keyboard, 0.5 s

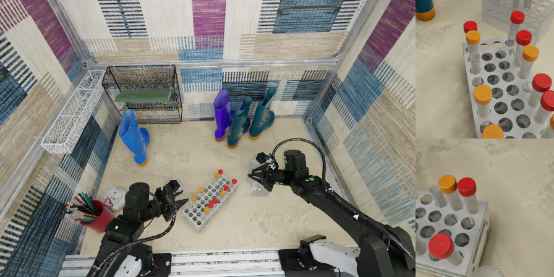R 169 720 394, -78 50 39, 47 5 88, 14. L -102 698 292, 71 45 53, 59 2 -81, 35. Camera 887, -1 78 63, 100 1 0

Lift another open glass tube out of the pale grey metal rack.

R> d29 f12 s4 e8 x4 L> a11 f14 s21 i1 q3
